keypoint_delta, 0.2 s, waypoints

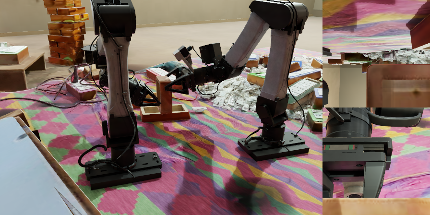R 17 309 957, -97 18 -18, -18 1 98, 81. L -19 356 915, 84 51 17, -21 2 98, 40. Camera 462, 0 38 92, 100 0 0

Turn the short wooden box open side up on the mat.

R500500500498500514502500486 L514508506498499508501500499
